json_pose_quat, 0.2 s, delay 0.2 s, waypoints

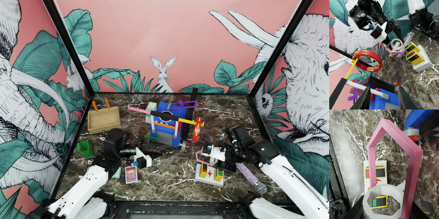R 173 -170 178, 22 37 -90, 96 -25 13, 53. L 189 74 246, 9 -99 -10, -61 2 -79, 40. Camera -122 55 888, 63 0 -77, 0 -100 1
{"right": {"position": [0.173, -0.170, 0.178], "rotation": [0.078, -0.764, -0.606, -0.207], "gripper": 0.053}, "left": {"position": [0.189, 0.074, 0.246], "rotation": [0.187, 0.270, -0.691, 0.644], "gripper": 0.040}}

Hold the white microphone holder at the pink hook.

{"right": {"position": [0.158, -0.118, 0.197], "rotation": [0.111, -0.624, -0.730, -0.254], "gripper": 0.042}, "left": {"position": [0.158, 0.086, 0.229], "rotation": [0.150, 0.168, -0.733, 0.642]}}
